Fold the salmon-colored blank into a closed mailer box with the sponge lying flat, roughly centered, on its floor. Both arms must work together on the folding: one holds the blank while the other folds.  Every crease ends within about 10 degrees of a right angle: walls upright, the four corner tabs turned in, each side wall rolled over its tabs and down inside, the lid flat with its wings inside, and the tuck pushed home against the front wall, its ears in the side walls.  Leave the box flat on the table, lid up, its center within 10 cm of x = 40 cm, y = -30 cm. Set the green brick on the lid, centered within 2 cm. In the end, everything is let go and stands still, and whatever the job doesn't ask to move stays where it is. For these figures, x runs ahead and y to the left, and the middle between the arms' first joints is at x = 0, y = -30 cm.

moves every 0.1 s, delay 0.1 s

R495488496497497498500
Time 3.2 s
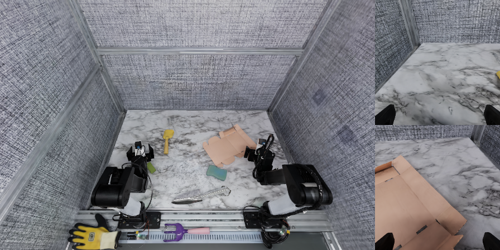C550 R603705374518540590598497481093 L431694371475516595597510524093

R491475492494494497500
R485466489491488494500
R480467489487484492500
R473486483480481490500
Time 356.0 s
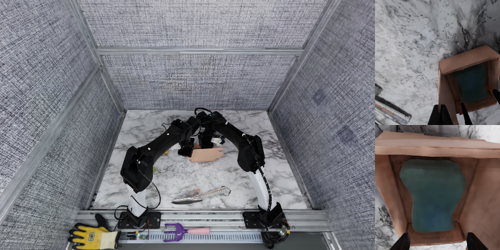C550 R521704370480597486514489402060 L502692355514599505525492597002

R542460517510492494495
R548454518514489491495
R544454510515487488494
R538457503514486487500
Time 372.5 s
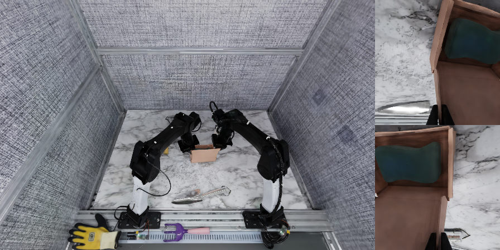C550 R540690359481597488598519501006 L505691356519598488595485526005

R501502500 L504497506504530498500
R502502500 L504497505504531499500
R502502500 L503498504504523499500
R502502499 L502498503504516499500
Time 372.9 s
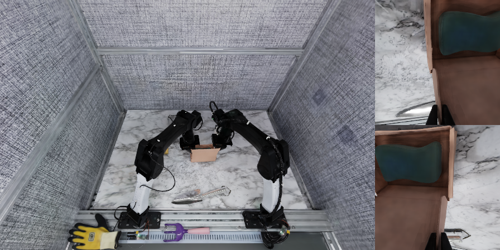C550 R540690360481597488598519500006 L506691358516597484599484502005

R501502499 L500498503504509499500
R501502499 L500497504503506499500
R502502499 L501497504503505498500
R502502500 L501497505503504498500
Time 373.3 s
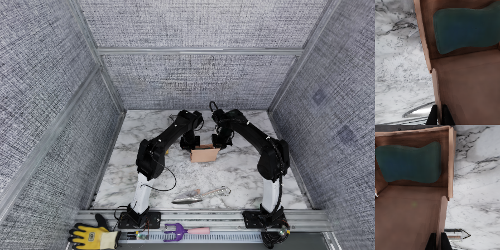C550 R540690360481597488598519500006 L507691357515597484599484496006

R502502500 L501497505503503499500
R501502499 L501497505503502499500
R501502499 L501497505503501499500
R502502499 L501497504
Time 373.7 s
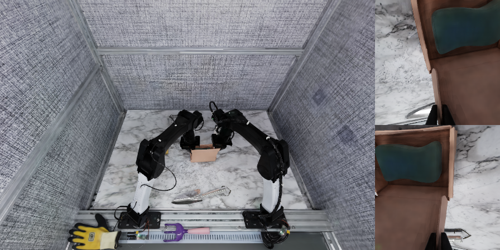C550 R540690359481597488598519500006 L506691357515598484598484493006

R502502500 L501498503
R502502500 L501498502
R502502500 L501498502
R502502500 L501498502
R502502500 L501498502
R502502500 L501498502
R502502500 L500498502
R502502500 L500498502
R501502500 L500498501
R501502499 L500498501
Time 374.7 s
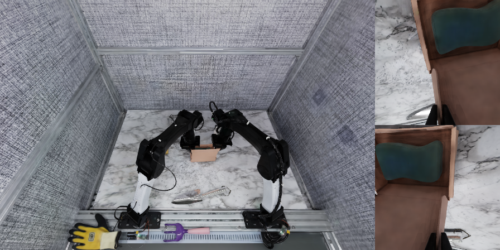C550 R540690359481597488598519501006 L507691358515598485598484492006

L500498500
L500498500
L500498500
L500498499
L500498499500498502500
L499498499499497505500
L499498499499496507500
L500500497498496509500
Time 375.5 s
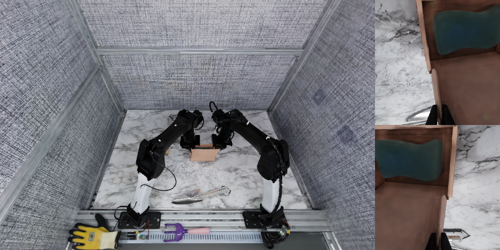C550 R540690359481597487598519501005 L506690360513599490599486495006

L501504493495497507500
R501501502 L501508489494498506500
R501500502 L501510487493500505500
R501500502 L501510488493500504500
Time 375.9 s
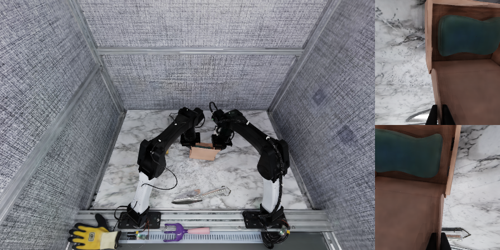C550 R540690359481597487598519501004 L506688361511599492599489498006

R501500502 L501510488493501504500
L501510488493501504500
L501510489494501504500
L500508492495500503500
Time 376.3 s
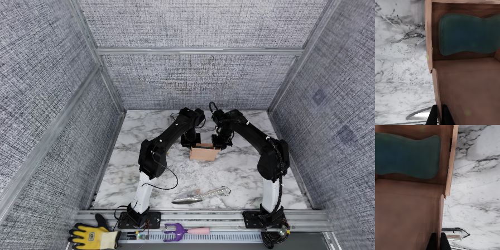C550 R540690359482598487598518501004 L506689359509599489600491498005

L499505496497500501500
L499502499
R498499501
R498499501
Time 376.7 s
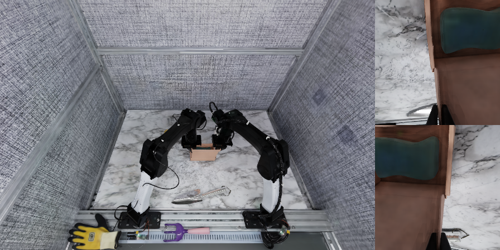C550 R540690359483598487598518501004 L506690358507599486600492498005

R498499501
hold
hold
L500501500500500500509
L501501500500500500509
L500501500500500500505
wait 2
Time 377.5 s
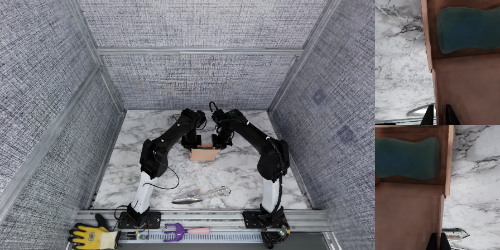C550 R540690359482598488598518501004 L506690358508599486600492498013

hold
L500500501501500500509
L500500501501500500509
L500500501501500500505
hold
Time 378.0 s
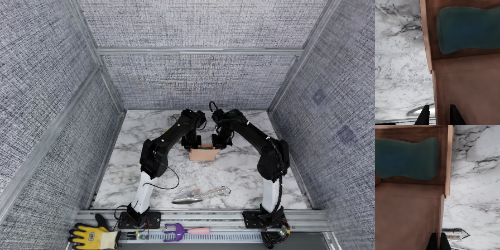C550 R540690359482598488598519501004 L506691358508599486600492498022

hold
hold
R500503500 L498491500504500501500
R500504500 L497485500506499502500
R501504500 L496484500506499502500
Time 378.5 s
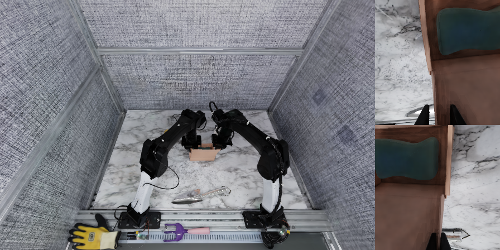C550 R540690359482598488598519501004 L506691358507599486600492498022

R501504499 L496480499511498502500
R501504499 L496477499514498502500
R501504499 L497475499516497502500
R501504498 L500478502513498501500
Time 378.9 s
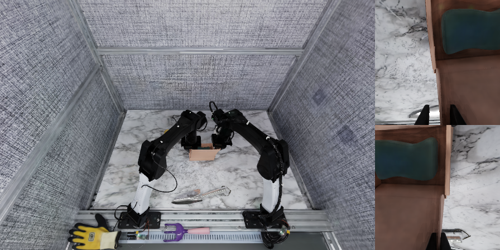C550 R540690360481598488598519501004 L505688357504600494600496499022

R501504498 L499482504513497501500
R501504498 L498485504513497502500
R501502498 L497483503514497502500
L499479504515498501500
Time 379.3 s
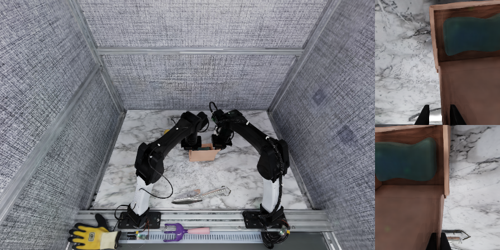C550 R540691359482597488598519501004 L504687357501600502600499500022

L499481505512498500500
L499485505509498500500
L499489505506498499500
L499491503505499499500
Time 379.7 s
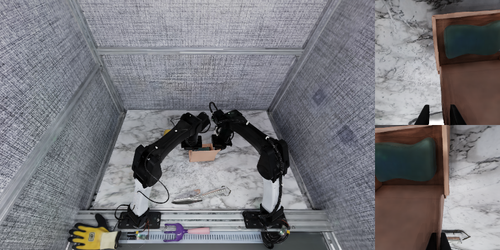C550 R540691359482597487598519501004 L504684357500600509600500501022

L500491502504499499500
L500490502504499499500
L500489502504500499500
L501491502504500499500
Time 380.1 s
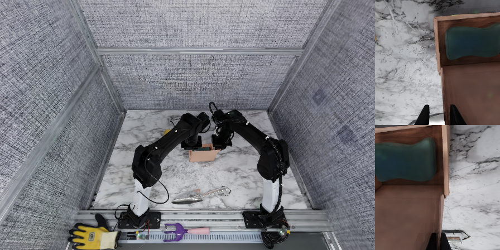C550 R540691359482597487598519501004 L504683357499599511600500502022

L501493502
L501497501
hold
hold
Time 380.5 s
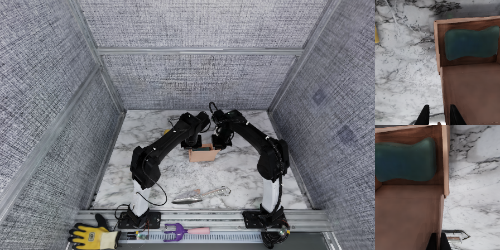C550 R540691359482597487598519501004 L504682358500599513600500501022

hold
L502499499499498501495
L503497498499496503495
L502498498499496503489
L499505497497497504492
L496514497495498505500
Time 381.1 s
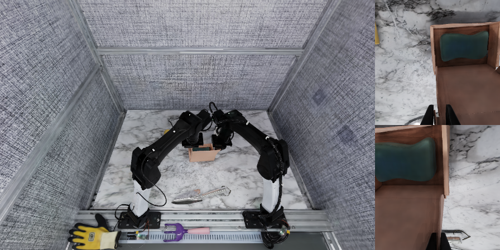C550 R540691359482597487598519501004 L506677358501599517600498504009

L496514497495499505500
L497514498495499505500
L498514498496500505500
L498512499496500504500
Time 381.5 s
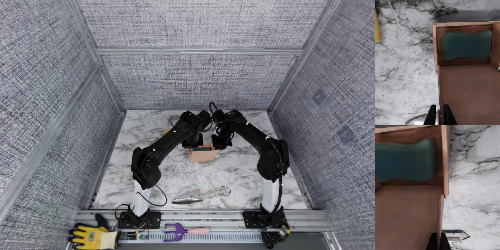C550 R540691359482597487598519501004 L505679358499599515600501505009

L499506499
L499502499
hold
hold
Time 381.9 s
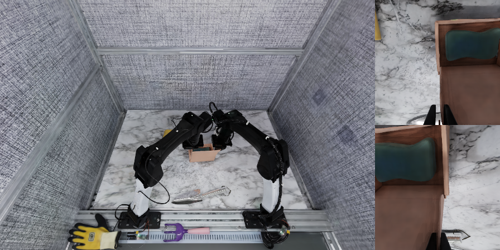C550 R540691359482597487598518501004 L505681357497599513600503505009

L500499500501500499492
L500499500501500499492
hold
hold
